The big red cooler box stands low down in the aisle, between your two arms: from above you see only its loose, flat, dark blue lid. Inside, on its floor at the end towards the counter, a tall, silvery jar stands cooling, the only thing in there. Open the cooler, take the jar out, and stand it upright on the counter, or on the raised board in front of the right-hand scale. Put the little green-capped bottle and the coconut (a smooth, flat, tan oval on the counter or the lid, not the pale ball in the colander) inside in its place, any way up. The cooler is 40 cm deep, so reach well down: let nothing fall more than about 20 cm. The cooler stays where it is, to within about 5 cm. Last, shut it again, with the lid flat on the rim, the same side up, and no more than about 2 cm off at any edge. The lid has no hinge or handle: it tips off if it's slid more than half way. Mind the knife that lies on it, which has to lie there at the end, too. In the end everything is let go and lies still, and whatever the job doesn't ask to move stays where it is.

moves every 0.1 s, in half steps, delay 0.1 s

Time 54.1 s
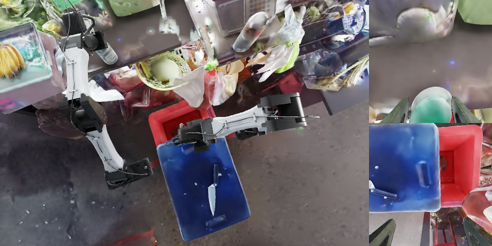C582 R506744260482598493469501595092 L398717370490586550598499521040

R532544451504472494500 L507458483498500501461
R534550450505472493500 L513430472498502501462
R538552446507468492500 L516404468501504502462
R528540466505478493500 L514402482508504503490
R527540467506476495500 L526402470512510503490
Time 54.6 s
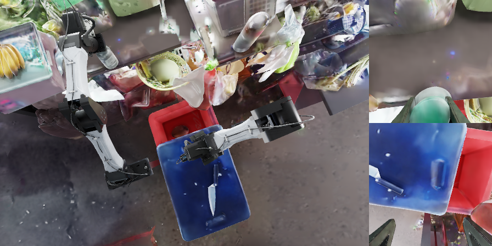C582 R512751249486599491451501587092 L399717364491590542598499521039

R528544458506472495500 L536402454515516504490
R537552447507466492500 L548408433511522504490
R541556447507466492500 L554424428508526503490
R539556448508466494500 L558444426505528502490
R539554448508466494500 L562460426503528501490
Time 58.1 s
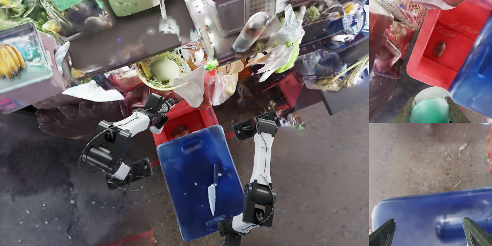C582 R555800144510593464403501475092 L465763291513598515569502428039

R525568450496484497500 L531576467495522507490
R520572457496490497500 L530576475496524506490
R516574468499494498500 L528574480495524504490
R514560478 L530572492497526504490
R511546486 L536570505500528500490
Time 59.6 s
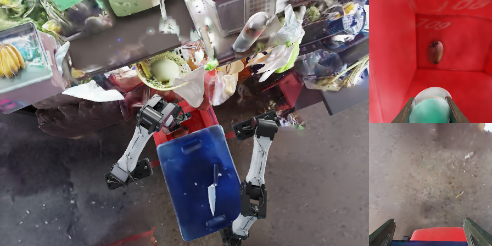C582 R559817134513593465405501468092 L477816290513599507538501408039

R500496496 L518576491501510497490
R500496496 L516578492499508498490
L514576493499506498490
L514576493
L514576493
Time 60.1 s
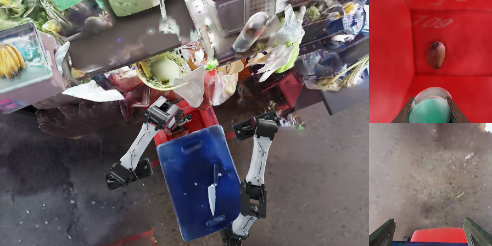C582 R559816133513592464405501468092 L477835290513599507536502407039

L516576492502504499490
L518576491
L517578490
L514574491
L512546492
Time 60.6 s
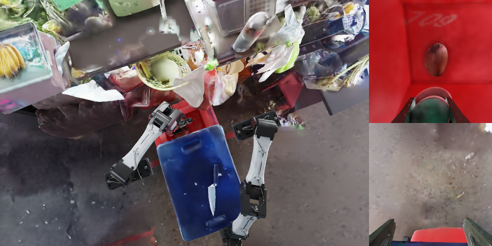C582 R559816133513592464405501468092 L478853289514599508535503406039

L511538490
L513534494
L513536494501498502490
L508532489
L507526488
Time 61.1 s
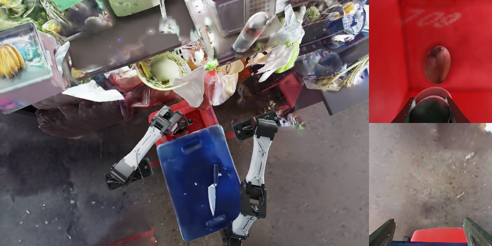C582 R560816133513592464405501468092 L479861289515598509535504406039

L506520490
L508516494
L509514496
L509508496
L508508494
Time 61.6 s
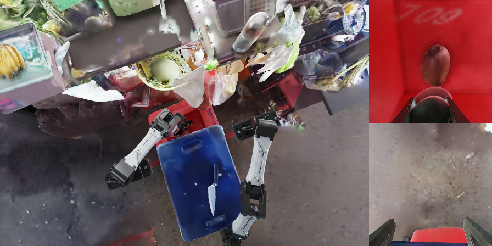C582 R560816133513592464405501468092 L479865288514599509536503407039

L508512494
L508510494
L507504492
L508500494
L509498496
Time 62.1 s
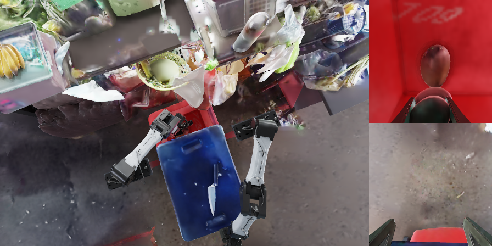C582 R560816133513592464405501468092 L479867287514599509536503407039

L507498497
L506498495
L507496497
L504496500
L504496503
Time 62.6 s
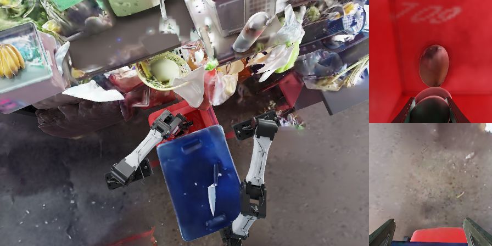C582 R560816133513592464405501468092 L480867286514599508535503406039

L502496504
L503496505
L504496505
L504496505
L504496505
L504496505
L504496505
L504496505
L504496505
L503496505
L503496505
L503498505
L503498505
L503498505
L503498505
L503498505
L502498504
L503498505502500499540
L502498504500500500540
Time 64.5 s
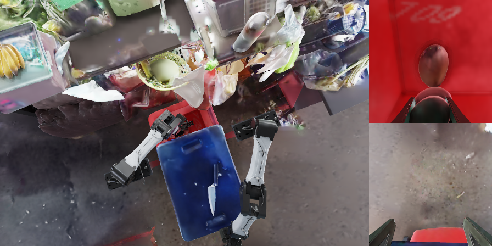C582 R560816133513592464405501468092 L480867287513599508536503407046

L500498500500500500540
L498502496500500500517
L493506490498500501511
L492506488
L493506490
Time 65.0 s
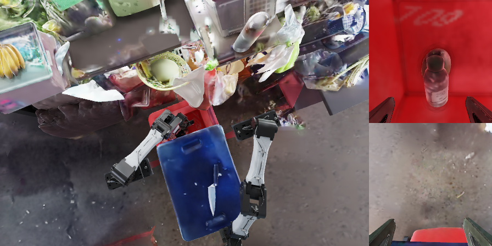C582 R560816133513592464405501468092 L481866288513599509536504407092

L493506490
L493506490
L490482494
L490456498
L495414513499502498500
L512378543504504494500
L520354557507504492500
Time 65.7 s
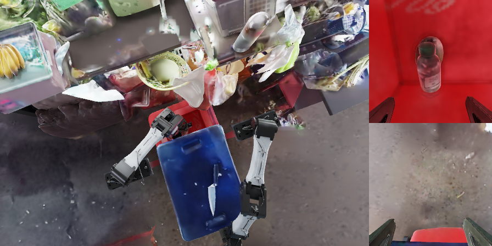C582 R560816133513592464405501468092 L476857283509600503535500406092

L521348554506504490500
L514350533505504491500
L509354520501502493500
L506356513499502494500
L510354515501502493500
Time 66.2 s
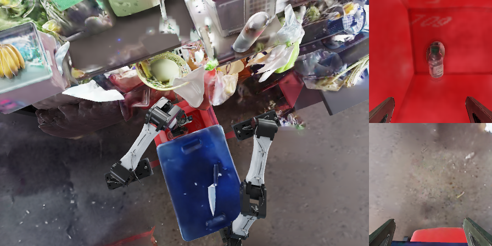C582 R560816133513592464405501468092 L478825289511599505534501406092

L509356505499498494500
L507360492497496495500
L509386467494488496500
L510412446492482497500
L509446427487478500500
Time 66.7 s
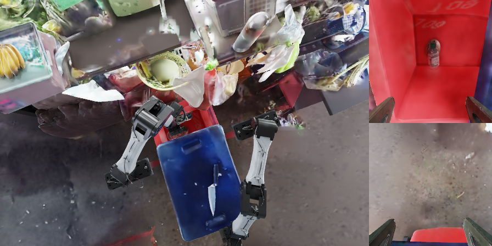C582 R560816133513592464405501468092 L477800287511599504536500407092

L508466414486474502500
L508476414486472502500
L508478414486470502500
L510484420487468502500
L512492423487470502500
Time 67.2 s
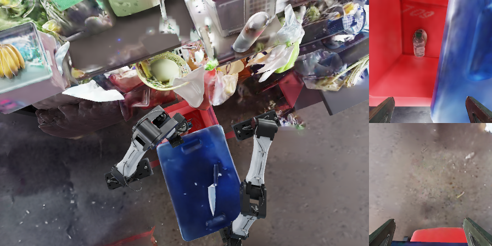C582 R560816133513592464405501468092 L477794268505600496549494413092

L511496444489476501500
L515508462495480498500
L517518474496484497500
L512524474496488497500
L500532471494492501500
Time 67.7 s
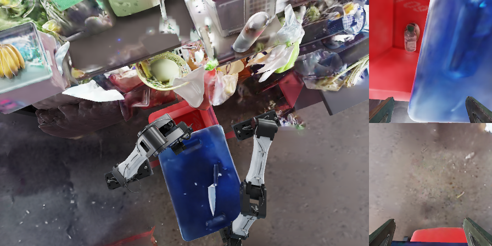C582 R560816133513592464405501468092 L480795260506600494557492418092

L497532475494494501500
L500530478496496500500
L503524483
L504524485
L505524487
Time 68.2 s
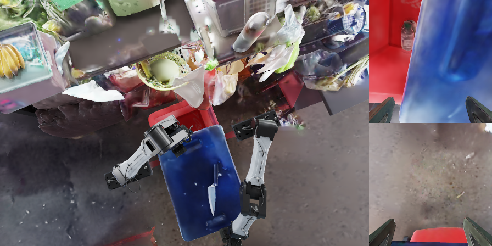C582 R560816133513592464405501468092 L479799257505600494559492419092

L505526487
L507524488
L509518491
L507514492
L506510495
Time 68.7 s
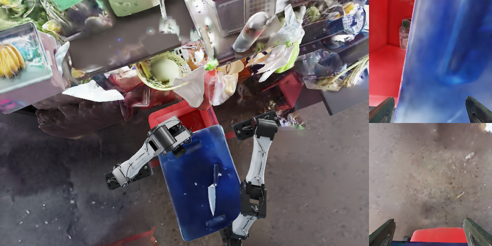C582 R560816133513592464405501468092 L479802256505600493559492420092

L506510495
L505510496
L506510495
L504508494
L503504496
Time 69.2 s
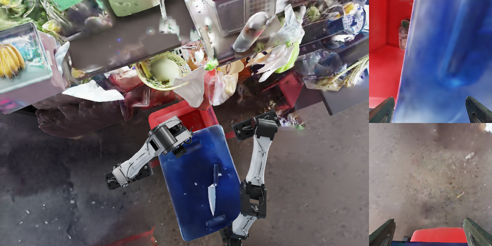C582 R560816133513592464405501468092 L480803256505600493559491420092

hold
hold
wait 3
R499506507
R499512512503500501500
R495522522507502501500
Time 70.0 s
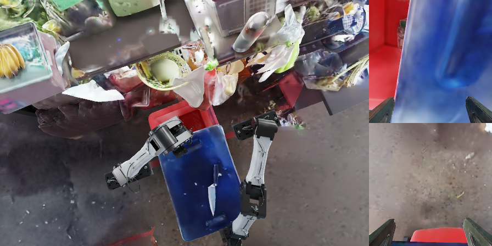C582 R559816133513592464405501468092 L480803255506600492559490420092

R493530532510502502500
R489542543514504502500
R487548551517506503500
R482554560520508504500
R480562569524510504500
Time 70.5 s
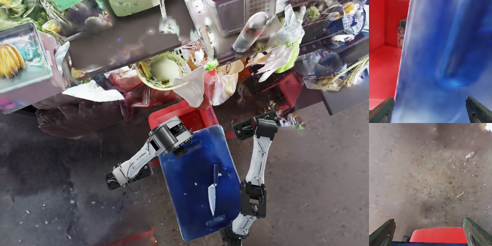C582 R559817134513593464405501468092 L480803255506600492559490420092

R474562585532510507500
R471560601538508510500
R466560614546508513500
R462556625552510515500
R458554626552512517500
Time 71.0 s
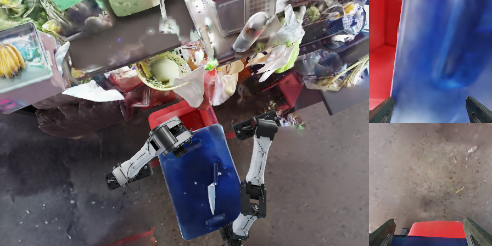C582 R559818139510596475407501464092 L480803255506600492559490420092

R457552627551512518500
R454554631551512518500
R452556636551512518500
R451558639551512518500
R454558626544512517500
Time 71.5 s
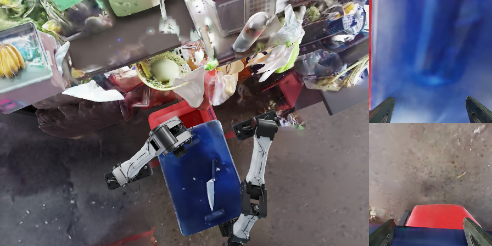C582 R557817147505599490407501464092 L480803255506600492559490420092

R453558629544510517500
R451554634547510515500
R454552626544510514500
R452550627543510515500
R452548623541510516500
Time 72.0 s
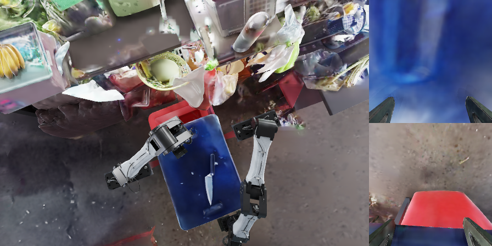C582 R554818155500600502407501464092 L480803255506600492559490420092

R452546632545510516500
R447544640548510517500
R448544636545510516500
R449542635542508513500
R451538639540508514500
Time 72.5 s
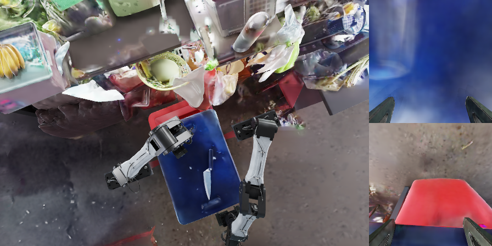C582 R551819165494599516407500464092 L480803255506600492559490420092

R453532638536508511500
R452516623529508510500
R458500584520510508500
R462486560512510507500
R466482545505508506500
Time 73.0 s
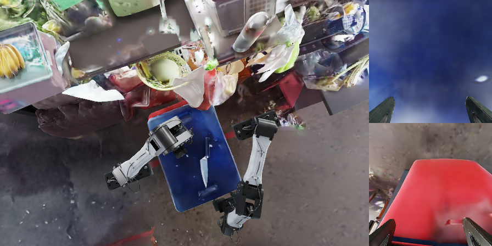C582 R547826183491595530407503464092 L480803255506600492559490420092

R468480544505508506500
R468480544507508505500
R470482543507508505500
R470482543507508505500
R469484546509508505500
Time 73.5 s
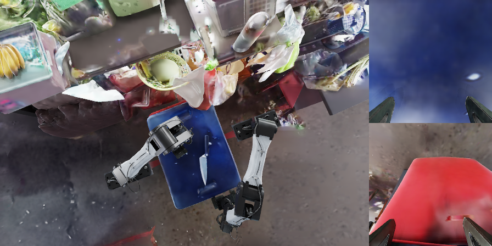C582 R546825185491596528407502464092 L480803255506600492559490420092

R470484548510508506500
R469486546510508506500
R472486542510508506500
R472488540507508505500
R473488537507508505500
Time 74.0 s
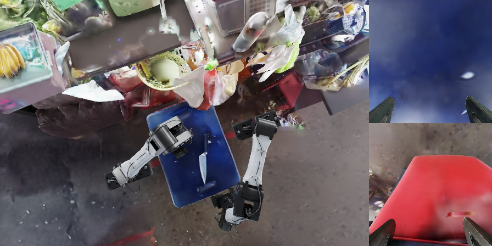C582 R545824187491596528407502464092 L480803255506600492559490420092

R475488536509508505500
R474488534510508506500
R476488534510508506500
R476488534510508506500
R474488534510508506500
R472488542510508506500 L492480511503496501500
R469488550510508506500 L483458519503494501500
R471488550510508506500 L474434530507490501500
R471488547510508506500 L477416544511488499500
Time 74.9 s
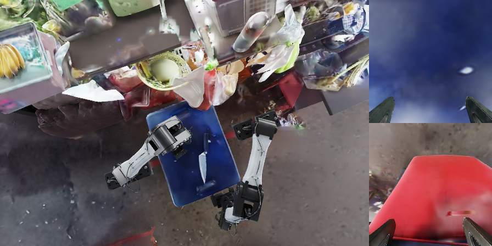C582 R544824189492596528407502464092 L477799256505600492562491422092

R473490542510508506500 L479412550513488498500
R476488538509508505500 L484436536511494499500
R476488534509508505500 L479438535512494501500
R479488530510508506500 L471432532508492503500
R479488526509508505500 L466418541511490504500
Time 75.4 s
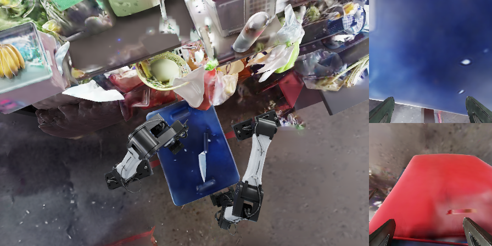C582 R544824189491596528407502464092 L474787262505600496567494426092

R478488524509508505500 L482440537513494498500
R488482499507508505500 L482446531511496499500
R498478472507508505500 L471448523508494503500
R500458462503508507500 L476454520508494503500
R504440463499504507500 L489468519509498500500
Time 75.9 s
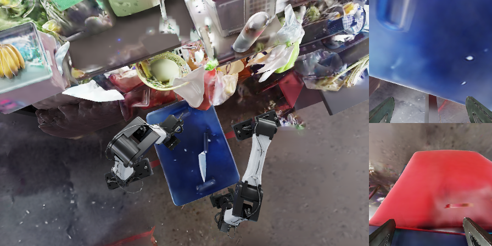C582 R543820186492594532406503467092 L470775269505600502572498431092

R509430473 L488482508
R507408463495502504500 L487488502
R503392454492502506500 L490488503
R500392458491502504500 L492488502
R502408468493502503500 L490488503
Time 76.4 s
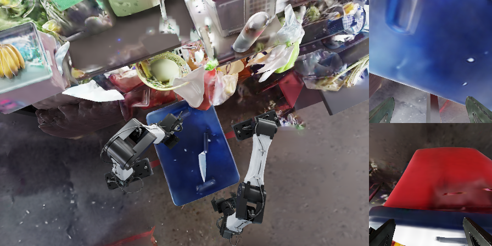C582 R545808183491594534405503468092 L470774269504600503572499431092

R505434482 L493490503
R506446490 L495494503
R507448492
R506444488
R505442482
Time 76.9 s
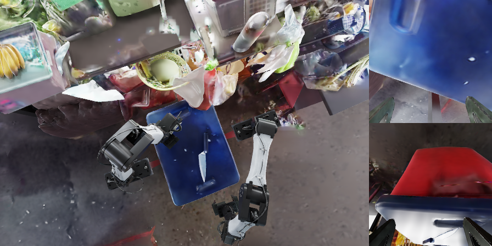C582 R545802183491593535405503468092 L469773270504600504572500430092

R505444482495500503500
R506448484
R506450488
R506450488
R506454488
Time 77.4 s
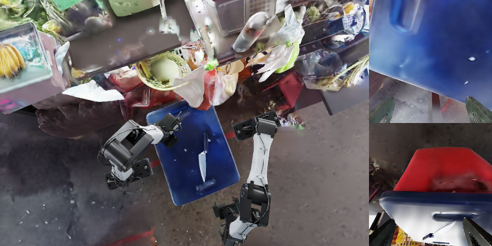C582 R545798182491593534405503468092 L469773270504600504572500430092

R505460487
R505464491
R505466491
R505466491
R504466489
